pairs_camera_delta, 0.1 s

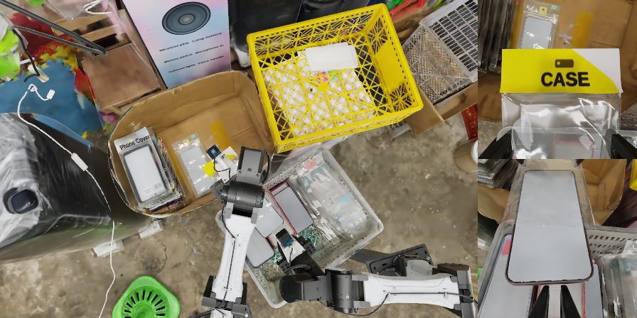R 109 202 911, -45 -53 72, 81 -58 8, 12. L -17 54 933, -19 -10 98, 79 -61 9, 83. Camera 1857, 0 -19 -98

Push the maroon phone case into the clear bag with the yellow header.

R: position x=-15 y=-7 z=+0 rotation rx=-1.0 ry=-1.3 rz=-1.4 grip=-1 | L: position x=+0 y=+0 z=+0 rotation rx=-0.1 ry=+0.1 rz=+0.0 grip=-11
